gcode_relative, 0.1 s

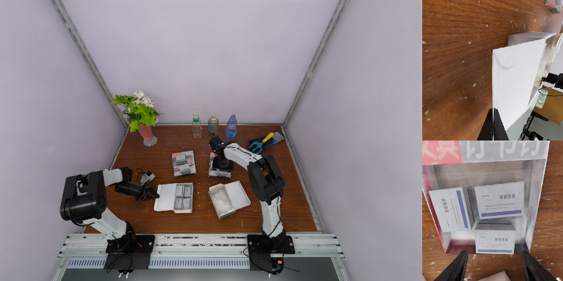R 354 -109 58, 13 0 -99, -14 -99 -2, 64. L 206 231 48, -1 -77 -64, 1 -64 77, 1. Camera -120 -47 889, 64 0 -77, 0 -100 0

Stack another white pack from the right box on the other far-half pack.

T1 G91 G1 X0.3 Y0.1 Z-0.9
T2 G91 G1 X0.0 Y0.0 Z0.0 A0.0 B0.0 C0.0 S0.0
